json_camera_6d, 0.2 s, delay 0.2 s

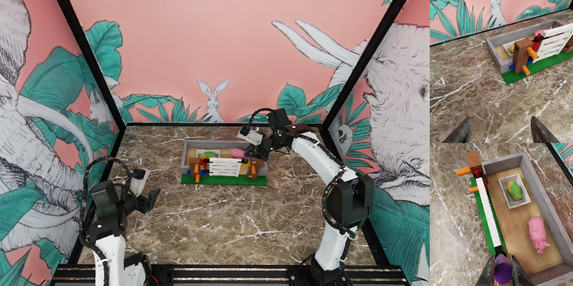R 131 38 851, -63 31 71, 33 -72 61, 19. L -231 160 760, 37 -30 88, 90 33 -27, 64. Camera 884, 1 -64 -77
{"right": {"position": [0.131, 0.038, 0.851], "rotation": [-0.703, -0.621, -0.347, 0.333, -0.718, 0.611], "gripper": 0.019}, "left": {"position": [-0.231, 0.160, 0.760], "rotation": [0.215, -0.894, -0.393, 0.904, 0.334, -0.266], "gripper": 0.064}}

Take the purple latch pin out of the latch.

{"right": {"position": [0.130, 0.028, 0.842], "rotation": [-0.700, -0.620, -0.356, 0.329, -0.721, 0.610], "gripper": 0.000}, "left": {"position": [-0.231, 0.160, 0.760], "rotation": [0.214, -0.894, -0.393, 0.904, 0.334, -0.267], "gripper": 0.065}}
